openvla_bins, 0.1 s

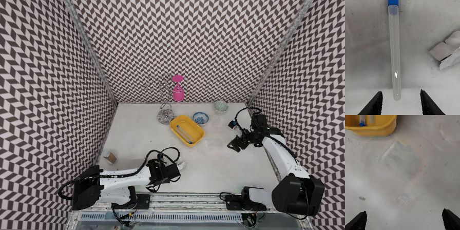R 355 151 814, -30 30 91, 75 -52 42, 92. L -62 346 801, 2 35 94, 100 -4 0, 47. Camera 894, -1 -63 -78

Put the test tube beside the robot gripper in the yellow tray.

128 128 128 128 128 128 254 129 128 128 128 128 128 126
